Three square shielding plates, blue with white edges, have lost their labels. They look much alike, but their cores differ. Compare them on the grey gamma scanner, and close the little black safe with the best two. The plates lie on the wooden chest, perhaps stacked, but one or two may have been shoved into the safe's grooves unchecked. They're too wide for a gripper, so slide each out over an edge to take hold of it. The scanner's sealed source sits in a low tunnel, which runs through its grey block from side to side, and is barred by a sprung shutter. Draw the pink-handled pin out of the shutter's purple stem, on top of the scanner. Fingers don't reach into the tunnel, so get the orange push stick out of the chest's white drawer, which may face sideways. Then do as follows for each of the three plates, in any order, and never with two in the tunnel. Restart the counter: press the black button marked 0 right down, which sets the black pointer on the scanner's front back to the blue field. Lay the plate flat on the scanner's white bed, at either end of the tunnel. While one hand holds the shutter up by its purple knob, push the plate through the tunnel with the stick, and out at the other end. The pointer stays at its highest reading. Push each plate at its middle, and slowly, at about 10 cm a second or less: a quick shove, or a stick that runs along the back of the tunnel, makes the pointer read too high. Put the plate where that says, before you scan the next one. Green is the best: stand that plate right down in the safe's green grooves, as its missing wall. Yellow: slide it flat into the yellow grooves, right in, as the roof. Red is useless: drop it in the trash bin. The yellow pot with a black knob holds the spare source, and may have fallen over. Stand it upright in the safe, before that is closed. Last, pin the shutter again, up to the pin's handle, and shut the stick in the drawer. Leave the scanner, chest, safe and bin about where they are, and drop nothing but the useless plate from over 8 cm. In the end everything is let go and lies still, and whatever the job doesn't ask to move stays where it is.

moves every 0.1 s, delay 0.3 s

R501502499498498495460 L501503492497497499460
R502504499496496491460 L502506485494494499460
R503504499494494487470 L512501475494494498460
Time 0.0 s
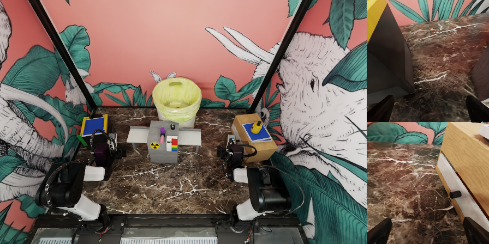C550 R574707380516545588599489487086 L410708382493545589599516500085

R503503500493493484491 L518493469495494498470
R504501502494494485495 L517491470497494499480
R505497504495494485500 L516490470497493499494
R506494506496494484500 L516493469496493499500
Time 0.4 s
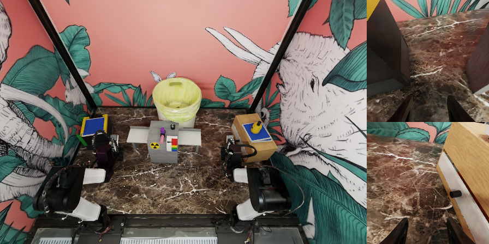C550 R574709379516548586598479493047 L415708377492548587599515500031

R507493507497495484500 L517492467496493499500
R507493507497495483500 L517489468498493499500
R508493506496495483500 L516490468498492499500
R508494506496494483500 L516491468498492500500
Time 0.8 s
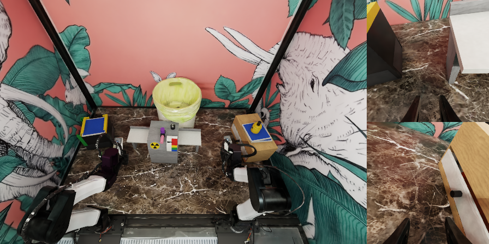C550 R575710380518551584593464502047 L426700368494546589599513500025

R508494506496494483500 L516489470498493500500
R508495506496495483500 L516484474499493499500
R508494507496495483500 L518478478500493498500
R507495506497496487500 L509481485501493499500
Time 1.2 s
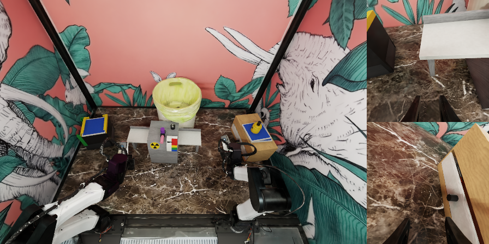C550 R576709380520552583587452510047 L435697360495546588599512499025

R506496506496496487500 L510482487500493499500
R507497505496496487500 L512481488500494500500
R507496506496496485500 L523475487500496499500
R506496506497497489500 L514481492500496499500
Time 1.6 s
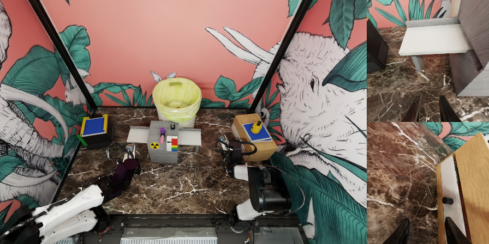C550 R577709381522553582579441517047 L444691354497546589600509499025

R507496506497497488500 L512482494499495500500
R507496506496496487500 L514482495498496501500
R507496506496495485500 L525476495498498500500
R508496506495495484500 L528472498
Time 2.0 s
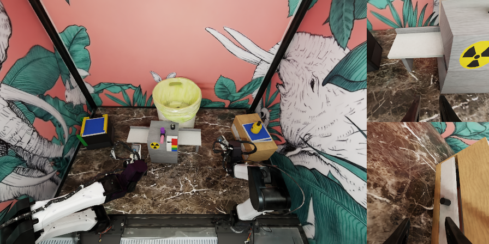C550 R578709381524553581570433524047 L454684351500547588600507497025

R508496506495495484500 L525472501498497499500
R508496506495495484500 L524473503498496500500
R507496506497497488500 L514480502499496501500
R507496505497497488500 L515481502499497501500
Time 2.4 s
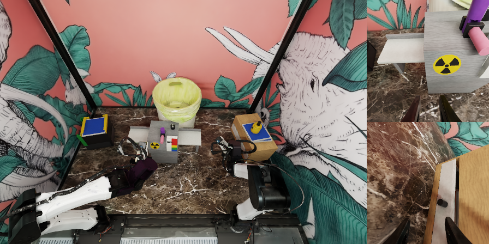C550 R579709382527554580558425531047 L466676351503549587600503494025

R507496506497497487500 L516480504499498500500
R507495506497496486500 L524473506500499499500
R506495506497497488500 L520476505
R507495507496495485500 L513487510500498500500
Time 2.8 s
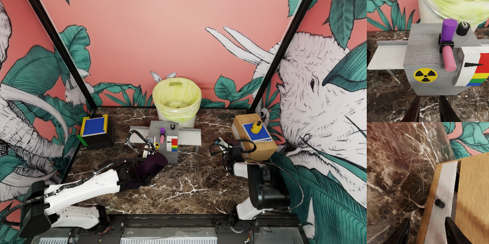C550 R580709382529554579549421536047 L473671352504550586600501494025

R508494508495494482500 L507498516499497502500
R508495508494493478500 L503502513499498502500
R509495507493492477500 L500500509
R509494508493492476500 L499496504
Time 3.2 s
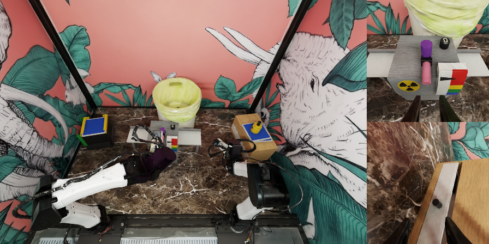C550 R581709383531554578536417542047 L481665355506550586600499494025

R509492509494491476500 L499494503
R508492511495491477500 L498494503
R507491511496491478500 L498494503
R510495516498494482500 L498494502
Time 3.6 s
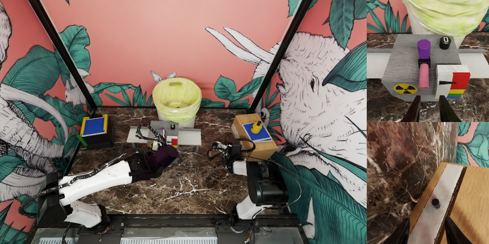C550 R583710383536554576511416554047 L481667356505551586600499495025

R512498521499496487500 L498496501
R511497519501498491500 L498498501
R510497519503499495500 L498499500
R508496518504499497500
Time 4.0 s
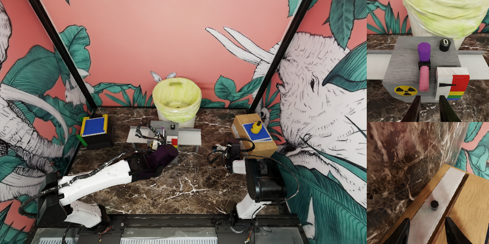C550 R585712385539553576495419559047 L481665357505551586600499495025

R508497520504500498500
R506496516504500499500
R504495515504499499500
R504496514503499500500
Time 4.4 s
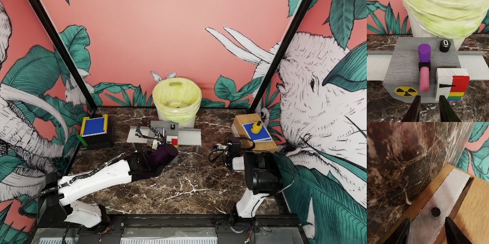C550 R588714388541552575492420560047 L481665357505550586600499495025

R504497515
R505498515
R504499514
R503498511
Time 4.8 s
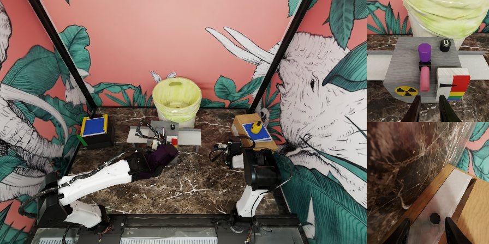C550 R589715391541551575491420559047 L481666357505551586600500495025

R502496510
R501494509503500500500
R501494508503500500500
R502495507
